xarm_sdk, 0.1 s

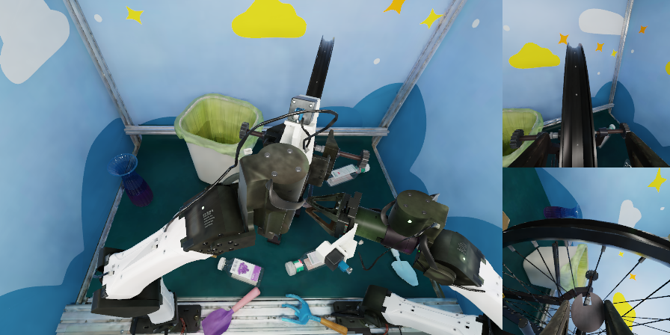R 157 -69 405, 49 85 -21, 12 17 98, 32. L 214 -33 574, 90 -44 0, -44 -90 8, 69. Camera -101 86 870, 61 -4 -79, -3 -100 3
right.set_servo_cartesian([157.1, -69.1, 405.3, 101.8, -1.1, 150.0])
right.set_gripper_position(298)
left.set_servo_cartesian([213.8, -33.3, 574.0, 89.9, -85.2, 64.2])
left.set_gripper_position(649)

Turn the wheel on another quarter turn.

right.set_gripper_position(259)
left.set_servo_cartesian([216.0, -26.3, 575.3, 82.7, -84.9, 73.4])
left.set_gripper_position(650)
